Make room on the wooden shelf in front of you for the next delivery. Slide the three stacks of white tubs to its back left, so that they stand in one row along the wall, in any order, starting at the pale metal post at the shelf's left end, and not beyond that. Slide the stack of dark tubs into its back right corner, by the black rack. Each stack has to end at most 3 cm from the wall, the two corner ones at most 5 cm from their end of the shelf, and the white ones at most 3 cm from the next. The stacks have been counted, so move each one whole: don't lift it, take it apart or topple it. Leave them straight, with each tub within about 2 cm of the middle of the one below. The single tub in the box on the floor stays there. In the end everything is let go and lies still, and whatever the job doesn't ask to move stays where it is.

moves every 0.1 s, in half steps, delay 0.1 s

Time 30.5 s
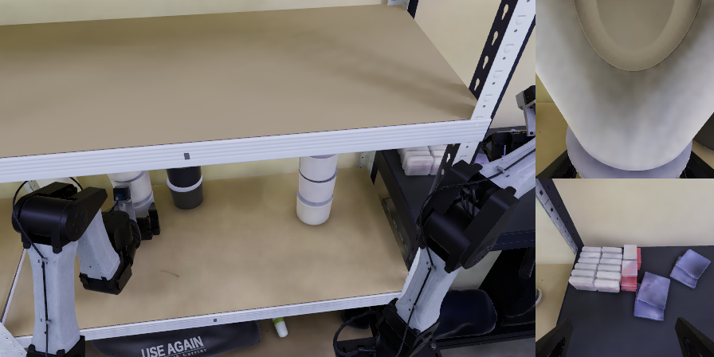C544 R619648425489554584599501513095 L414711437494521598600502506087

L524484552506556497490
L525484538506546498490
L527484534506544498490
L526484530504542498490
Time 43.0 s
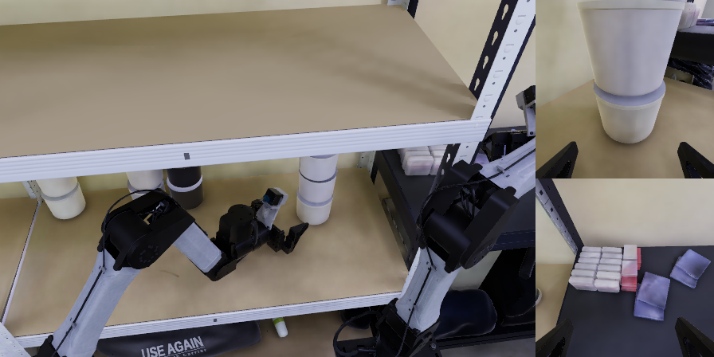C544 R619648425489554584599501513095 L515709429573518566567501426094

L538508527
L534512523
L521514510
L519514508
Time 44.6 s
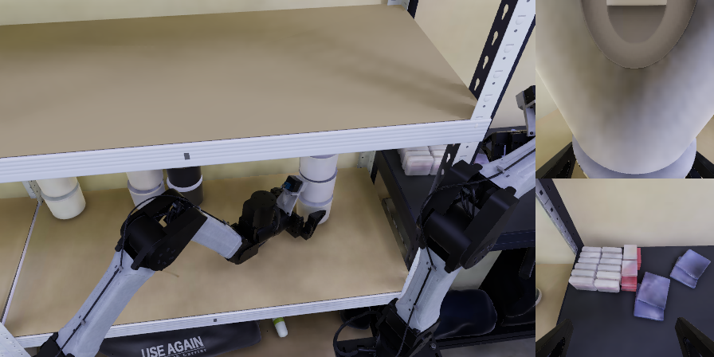C544 R619648425489554584599501513095 L526710439572519567568501426094

L504502496
L504502496
L504502496
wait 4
L500498502500502500493
L500498502500502500493
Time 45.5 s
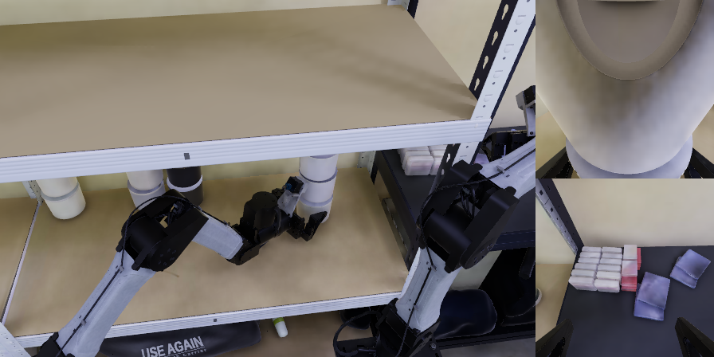C544 R619648425489554584599501513095 L527711438573519566567501426092

L500500500500502500486
L498500500500502500486
L498500500500502500486
L500500500500502500493
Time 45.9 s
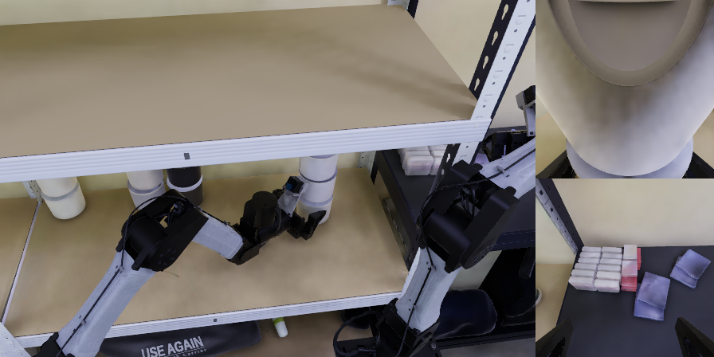C544 R619648425489554584599501513095 L527711438572519566567501426087

L500500498500502500493
L493500493502500500493
L485500489
L464500475504498502490
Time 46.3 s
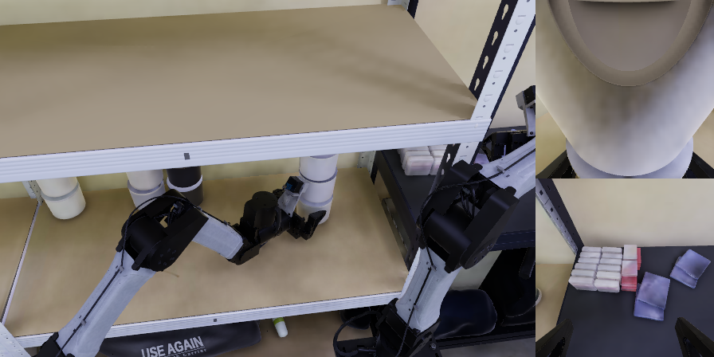C544 R619648425489554584599501513095 L527711438572519566567501426087

L441500463504494504490
L422500453502490506490
L412500453501488508490
L426498468502486506490
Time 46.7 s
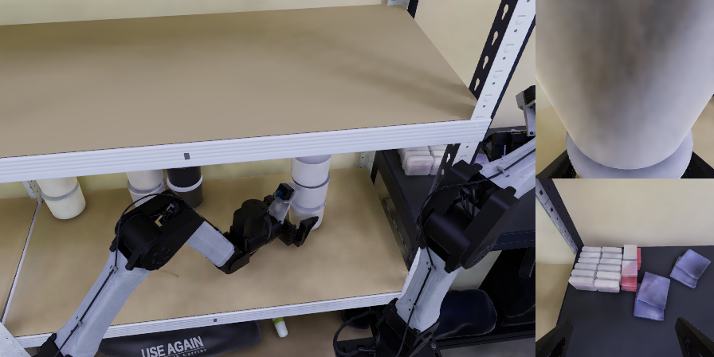C544 R619648425489554584599501513095 L520711433572517567568501426087

L422500472501482508490
L414500473503478508490
L420498477503478508490
L414498477503472508490
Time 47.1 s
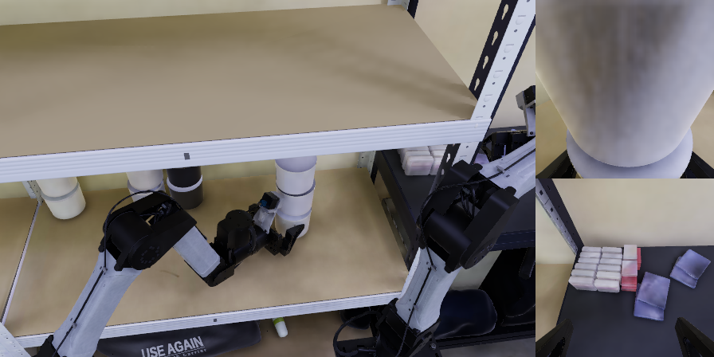C544 R619648425489554584599501513095 L510711426569517571572502430087

L406498476503468510490
L413498481503470510490
L407498482503464510490
L401498482505456512490
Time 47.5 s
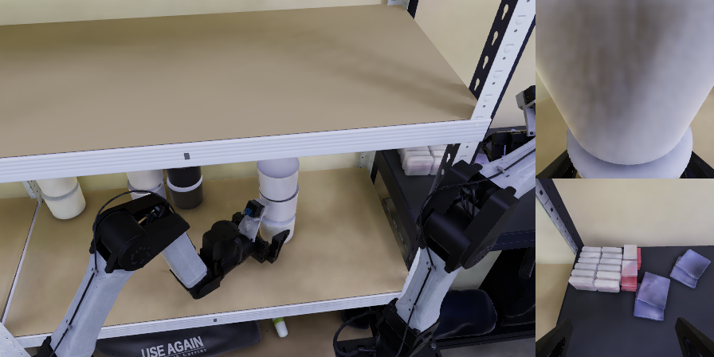C544 R619648425489554584599501513095 L502711422563517576577502436087

L409498487503460512490
L405496488503456512490
L397496490503452512490
L383498488503444512490
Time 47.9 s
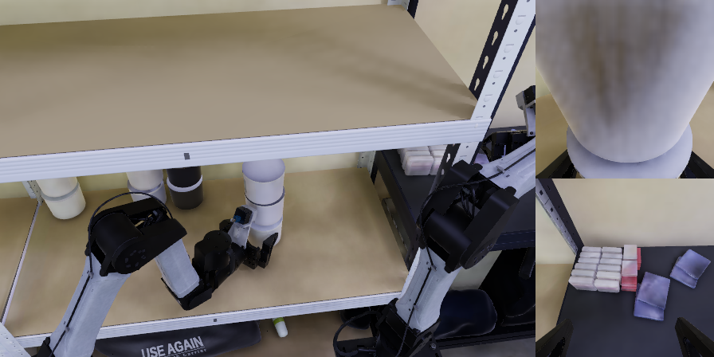C544 R619648425489554584599501513095 L493711419552517584585502447087

L374496490503438512490
L368496491503436512490
L360496491501432514490
L358496492501434514490
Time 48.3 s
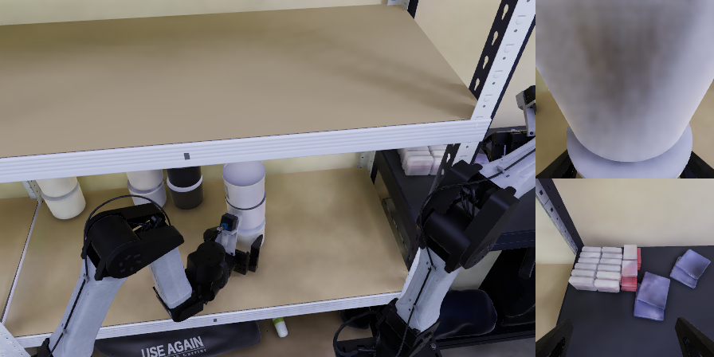C544 R619648425489554584599500513095 L481711416533517593594503466087

L356496492501434514490
L360496493501438514490
L364494493501442514490
L368494491499446514490
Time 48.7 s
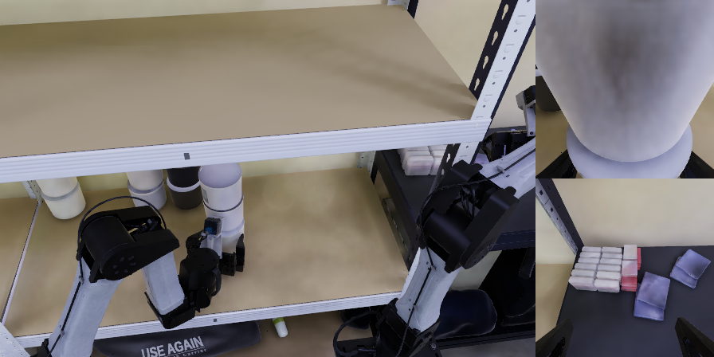C544 R619648425489554584599500513095 L469711414515517597599503484087

L372494492499450514490
L370494491499452514490
L370494493499452514490
L368494493501452514490
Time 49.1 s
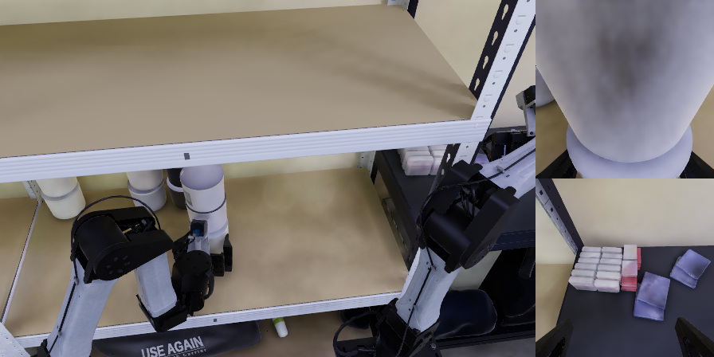C544 R619648425489554584599500513095 L460711413505518598600502495087

L368494493501452514490
L368492493499452514490
L368492491499452514490
L368492489499452514490
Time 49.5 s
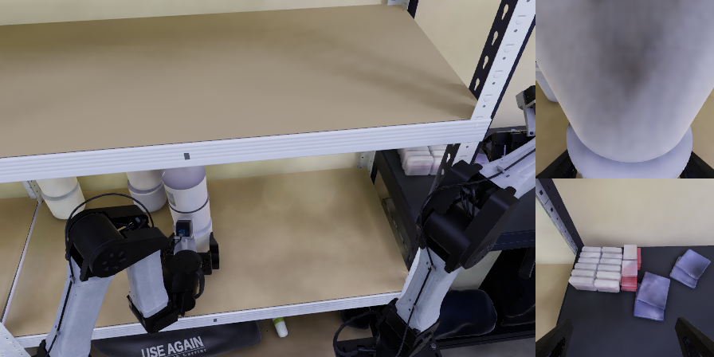C544 R619648425489554584599500513095 L450711414494518598600502505087

L371492487499452516490
L373492486499452516490
L373492484499452514490
L371492481497452516490
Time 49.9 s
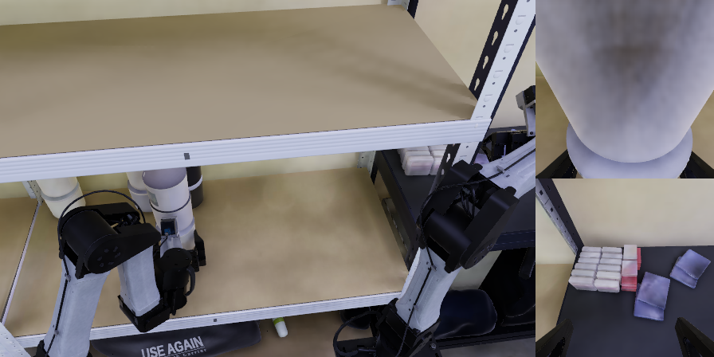C544 R619648425489554584599500513095 L441711414484518597599502516087

L371492479497452516490
L373492480497452514490
L377492478497452514490
L379492478497454514490
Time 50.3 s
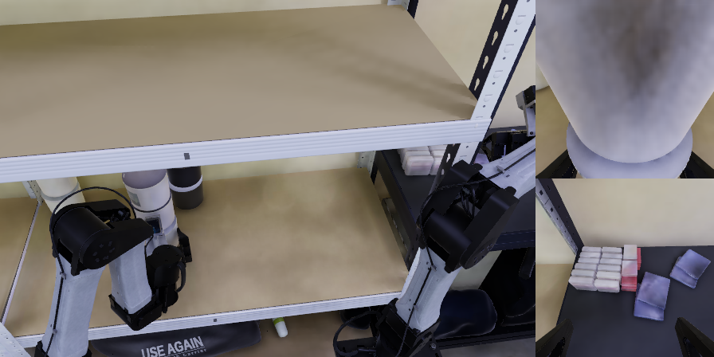C544 R619648425489554584599500513095 L430711414472518594596502528087

L379492478497454516490
L397492478497460514490
L405492478495464514490
L413490479495466514490
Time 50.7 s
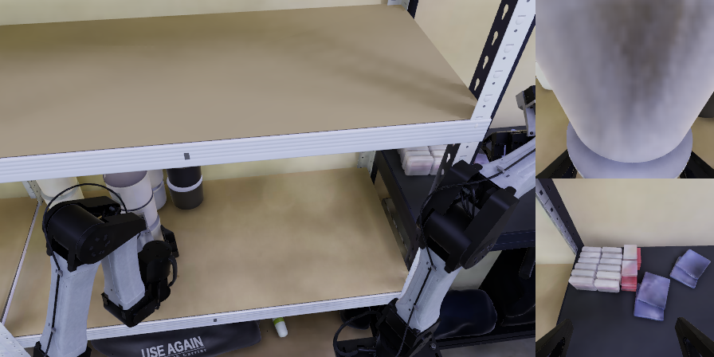C544 R619648425489554584599500513095 L422711415462518591593502538087

L415490481495468514490
L421490480495470512490
L427490480495472512490
L433490481495474512490
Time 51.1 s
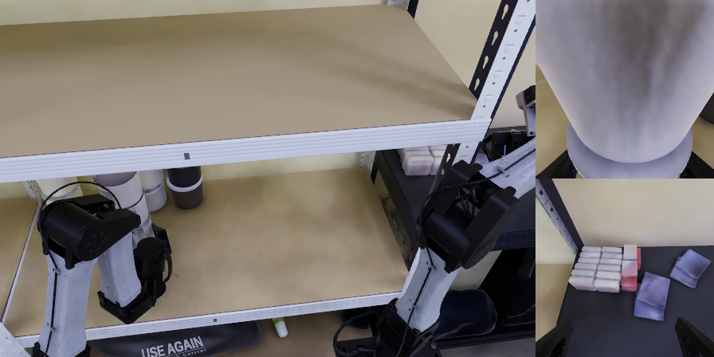C544 R619648425489554584599500513095 L417711416458518589590502543087

L433490483497474512490
L433490483497474510490
L435490485497474510490
L441490483497476510490
